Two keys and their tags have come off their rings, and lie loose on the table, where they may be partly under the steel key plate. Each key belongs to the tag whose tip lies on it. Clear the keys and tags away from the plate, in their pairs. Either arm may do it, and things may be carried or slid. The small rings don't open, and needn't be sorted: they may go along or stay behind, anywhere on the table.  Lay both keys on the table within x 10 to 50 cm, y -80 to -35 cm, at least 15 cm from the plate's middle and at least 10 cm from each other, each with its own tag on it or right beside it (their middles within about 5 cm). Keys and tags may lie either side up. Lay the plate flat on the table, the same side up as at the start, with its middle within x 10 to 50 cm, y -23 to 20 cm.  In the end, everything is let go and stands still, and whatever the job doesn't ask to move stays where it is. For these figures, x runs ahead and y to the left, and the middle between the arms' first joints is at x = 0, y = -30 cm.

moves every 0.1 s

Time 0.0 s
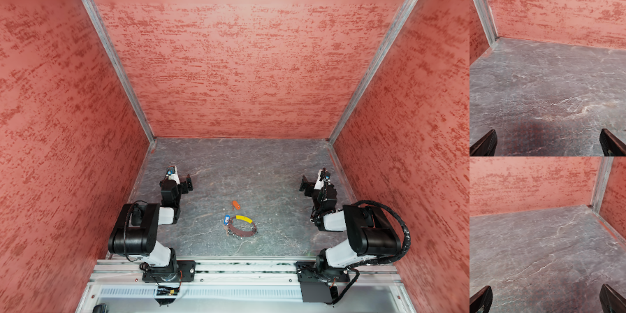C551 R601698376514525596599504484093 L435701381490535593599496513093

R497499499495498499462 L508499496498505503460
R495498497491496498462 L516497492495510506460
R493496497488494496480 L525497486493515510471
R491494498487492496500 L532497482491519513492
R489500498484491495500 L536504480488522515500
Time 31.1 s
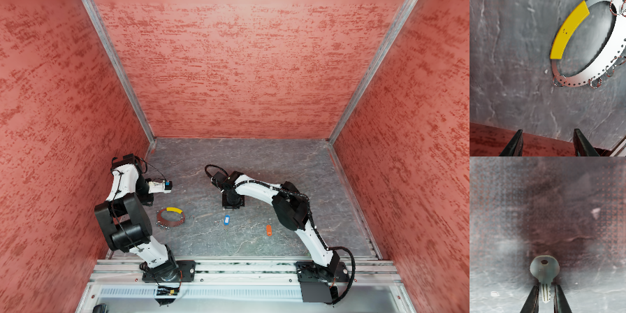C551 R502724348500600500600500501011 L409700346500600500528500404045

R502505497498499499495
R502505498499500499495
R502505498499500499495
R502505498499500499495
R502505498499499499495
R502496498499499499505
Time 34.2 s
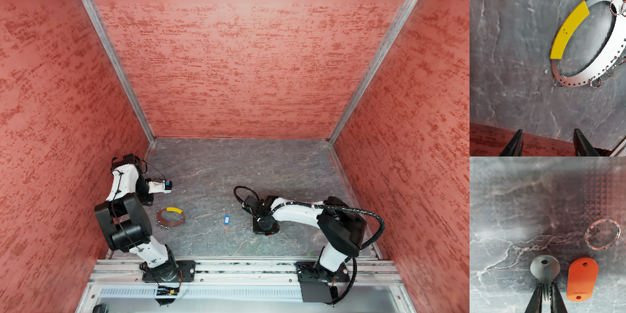C551 R536724319503600496600497497007 L409700346500600500528500404045

R497495503503500503500
R497495503502500503500
R497495503
R497495503
R497494502
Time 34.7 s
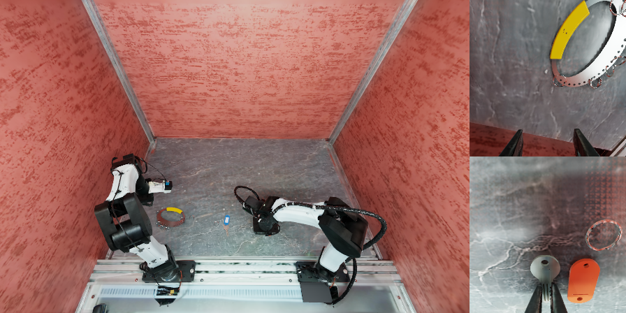C551 R536724319502600497600498497007 L409700346500600500528500404045

R497494502
R497495502
R498495502
R498495501
R499496501
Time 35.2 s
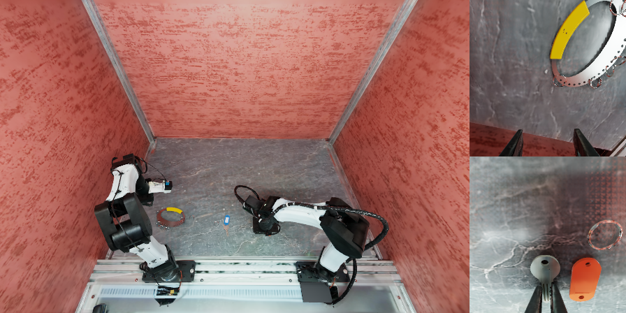C551 R535723319500600498600500497007 L409700346500600500528500404045

R499498501
hold
hold
hold
R497491501500501499540
R495483502500501499540
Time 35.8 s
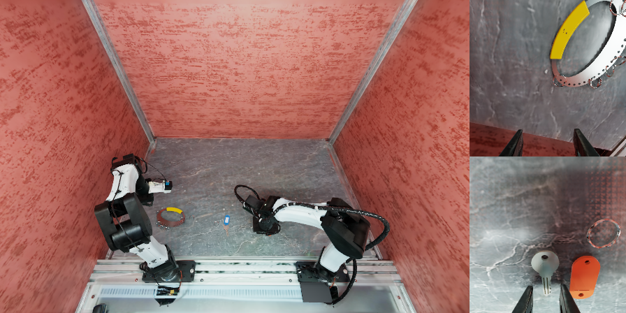C551 R535722320500600498600500497034 L409700346500600500528500404045

R482480507500503500532
R473481510500504499508
R466488512500506498500
R464497512498506496500
R473503509498506495500
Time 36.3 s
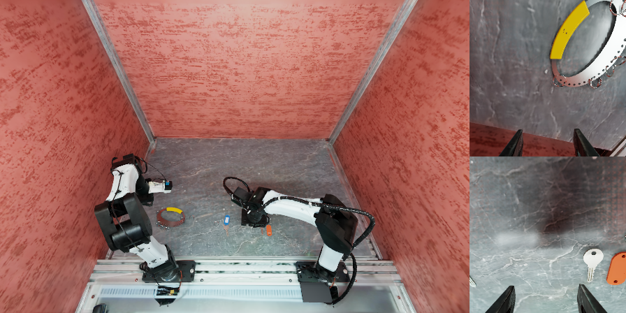C551 R521714325497600500600503493053 L409700346500600500528500404045

R473504510498507496500
R471504511498507496500
R474505510498506496500
R472508509498506496500
R475509507498506496500
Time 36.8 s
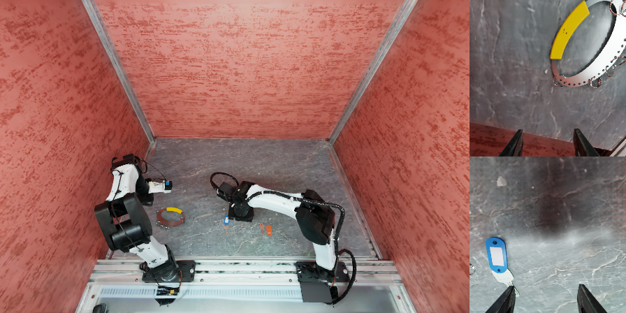C551 R508714331498600500599502487053 L409700346500600500528500404045

R481509506498505496500
R483511505499505496500
R486512504498505496500
R485513505499504496500
R487514504499504496500
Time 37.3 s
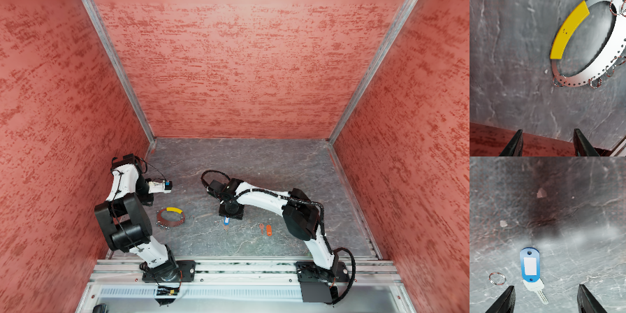C551 R499715334498600499599502483053 L409700346500600500528500404045

R492515502499503496500
R495515502499503496500
R496515502499503497500
R497513502499502497500
R499515501499502497500
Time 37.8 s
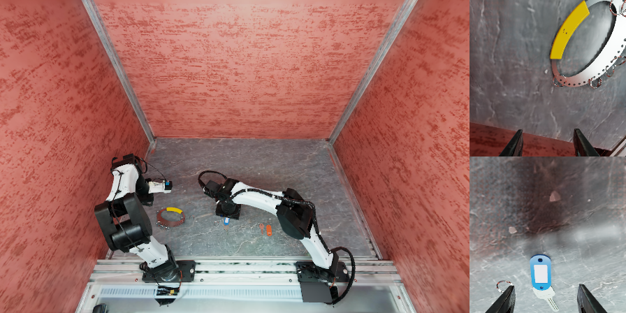C551 R496717335498600499598501481053 L409700346500600500528500404045

R499516500499502497500
R500518500499502497500
R500516500
R499514500
R499513500
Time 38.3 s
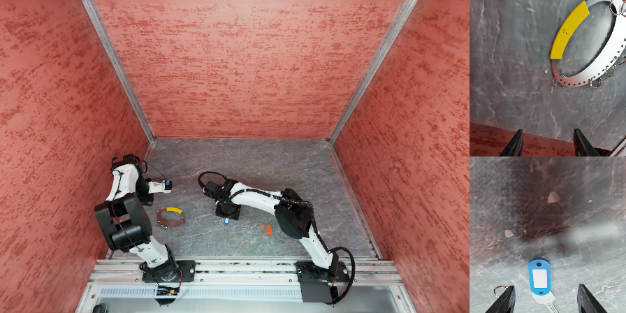C551 R496719335500600498598500480053 L409700346500600500528500404045

R499512500
R499512500
R500512500
R500511500
R500507501
R500502501
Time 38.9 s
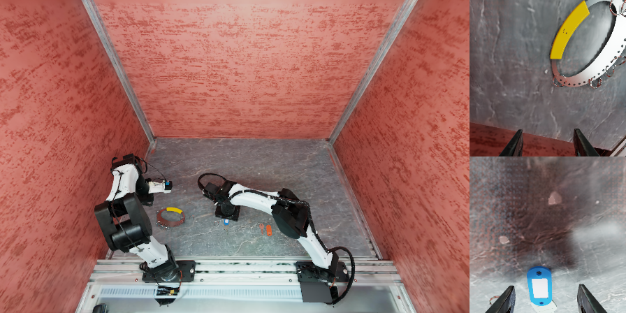C551 R496722335501600498598499479053 L409700346500600500528500404045

hold
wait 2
R499501499501498500495
R497503497501497500495
R496504495501496500495
R496506494500496499495
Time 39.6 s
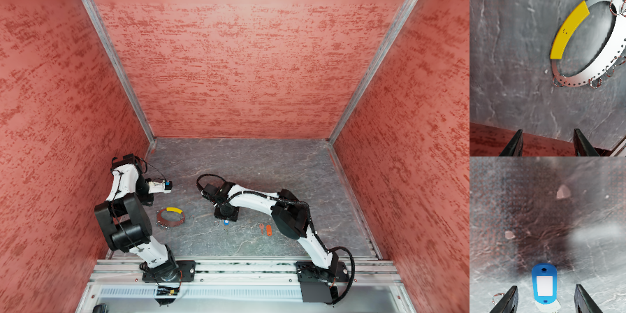C551 R495722334500600498598500481047 L409700346500600500528500404045

R498506496500497499495
R500507498500497499495
R500506501501498500495
R501506501501498500495
R502508500500498499495
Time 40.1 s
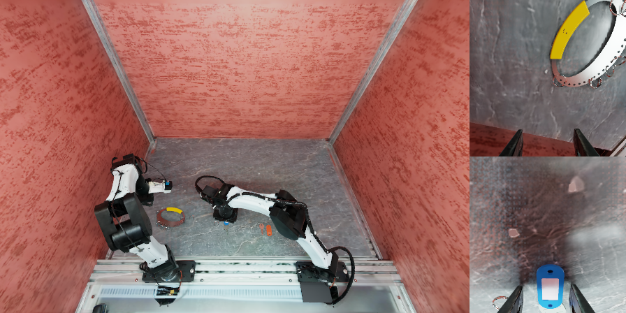C551 R493724333500600499598500482038 L409700346500600500528500404045

R504508499500498498495
R504507499500498498495
R504505499500498499495
R504504499500498499495
R504504499500498499495
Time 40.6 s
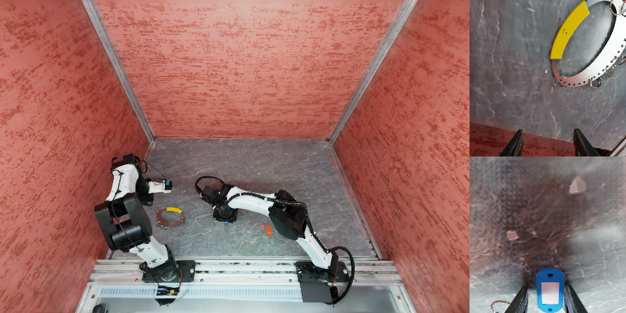C551 R493724333500600499598500482030 L409700346500600500528500404045

R504504499500498499495
R504504499500499499495
R503504499500499499495
R502504499499499499495
R502504499499499499495
